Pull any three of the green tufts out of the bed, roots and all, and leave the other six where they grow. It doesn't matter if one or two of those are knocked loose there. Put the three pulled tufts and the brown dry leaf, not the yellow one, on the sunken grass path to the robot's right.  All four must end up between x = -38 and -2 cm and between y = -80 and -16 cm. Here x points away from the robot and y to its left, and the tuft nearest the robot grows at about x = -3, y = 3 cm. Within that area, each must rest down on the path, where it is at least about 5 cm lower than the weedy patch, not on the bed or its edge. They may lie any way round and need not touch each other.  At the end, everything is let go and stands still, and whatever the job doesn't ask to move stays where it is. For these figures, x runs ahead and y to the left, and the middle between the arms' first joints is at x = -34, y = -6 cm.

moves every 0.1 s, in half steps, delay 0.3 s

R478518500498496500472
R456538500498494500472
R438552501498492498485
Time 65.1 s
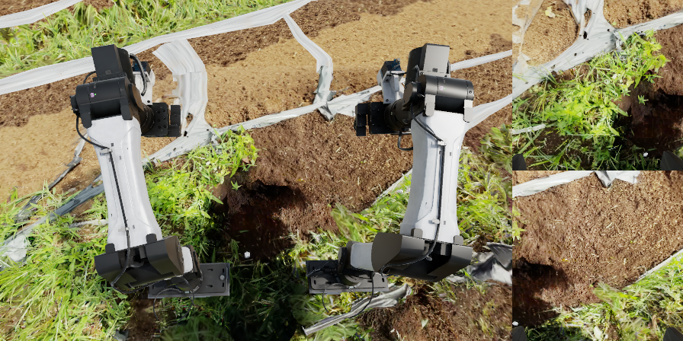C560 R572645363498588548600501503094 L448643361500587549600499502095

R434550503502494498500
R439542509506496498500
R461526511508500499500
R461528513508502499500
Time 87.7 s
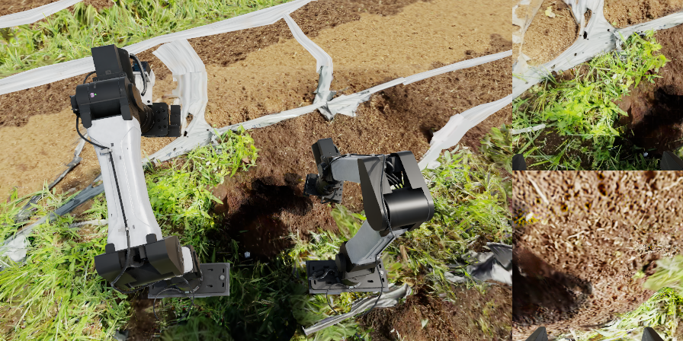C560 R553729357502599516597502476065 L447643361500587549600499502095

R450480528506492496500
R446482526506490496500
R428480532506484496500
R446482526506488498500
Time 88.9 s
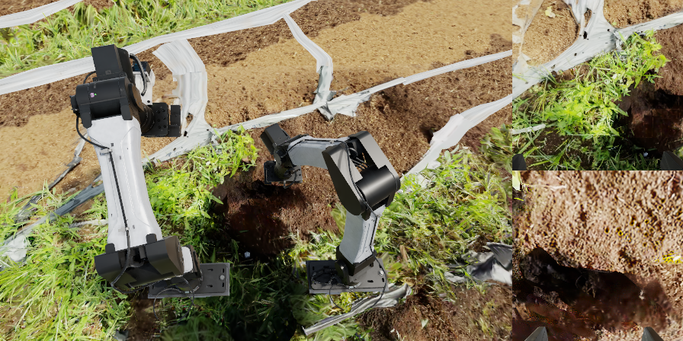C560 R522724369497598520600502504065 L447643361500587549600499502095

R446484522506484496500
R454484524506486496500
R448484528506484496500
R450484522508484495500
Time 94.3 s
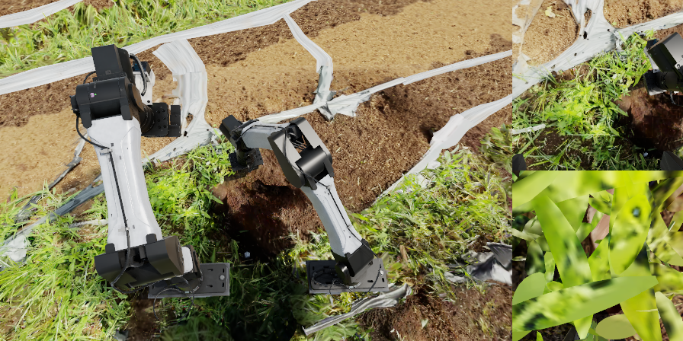C560 R495739386497599511596499528023 L447643361500587549600499502095

R535446483
R525480484
R513492487
R509492491
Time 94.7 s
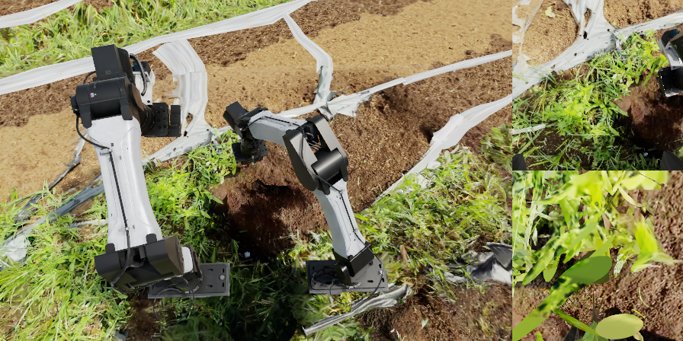C560 R498723386495599513596501528023 L447643361500587549600499502095

R507492493
R508490495
R506490496
R504490498
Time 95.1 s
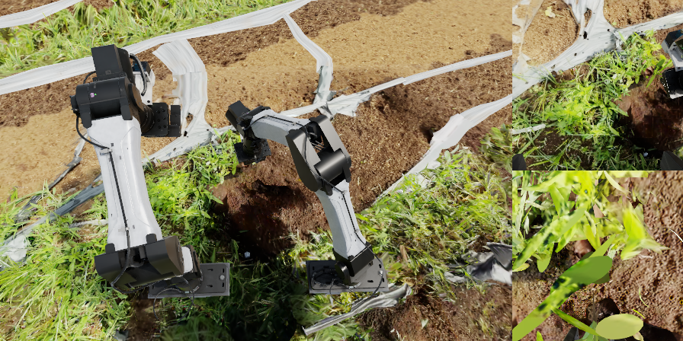C560 R500723385496599512596500528023 L447643361500587549600499502095

R502490500
R500490502
R498494504
hold
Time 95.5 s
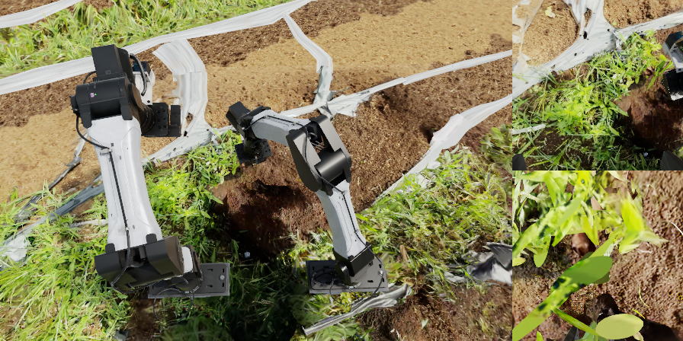C560 R501723383497599510596500528023 L447643361500587549600499502095

hold
hold
R525504492502508500490
R551506480500518500490
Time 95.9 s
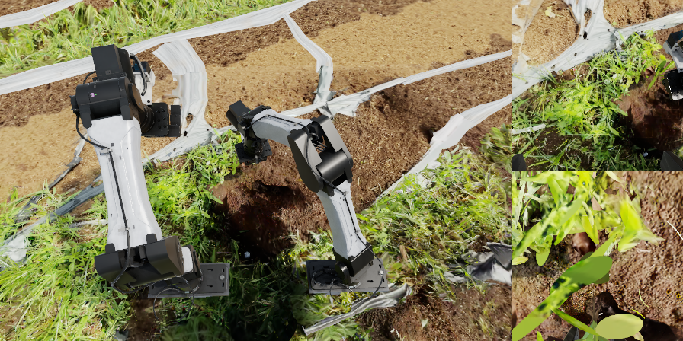C560 R501722383497599511596500528023 L447643361500587549600499502095

R574508468500526500490
R578504474502532502490
R574504478506534504490
R545504490506524504490
R545508488506524502490
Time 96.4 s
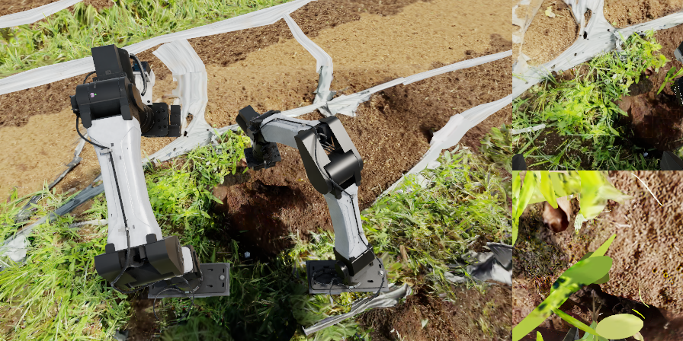C560 R510723378499600508598499522023 L447643361500587549600499502095

R551510488506526502490
R570514474504532500490
R555508486504526500490
R553508488504526502490
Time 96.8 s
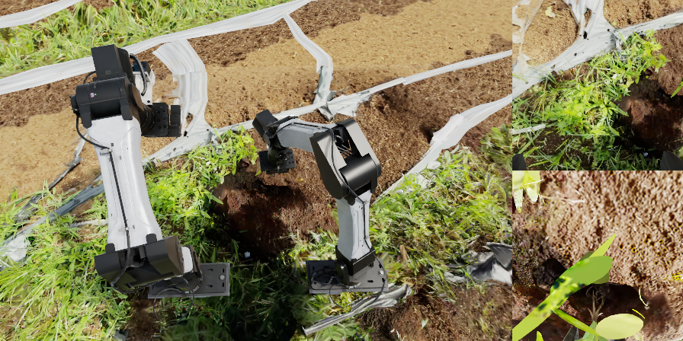C560 R520723374499600509600500510023 L447643361500587549600499502095

R557510485504528502490
R572514472502532500490
R555510482502526500490
R551512484504524500490
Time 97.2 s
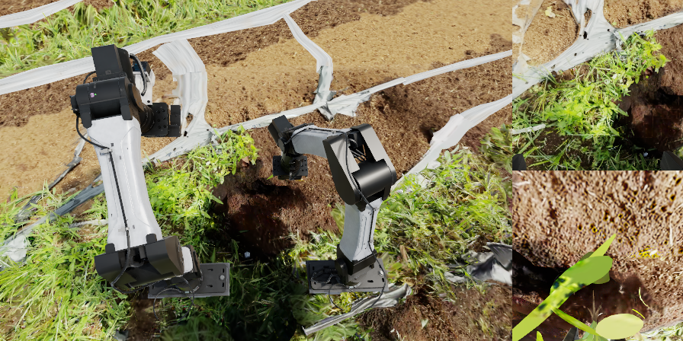C560 R530724369500600509600500497023 L447643361500587549600499502095

R557516481504526500490
R572520468502530500490
R555514480502526500490
R553514482502524500490
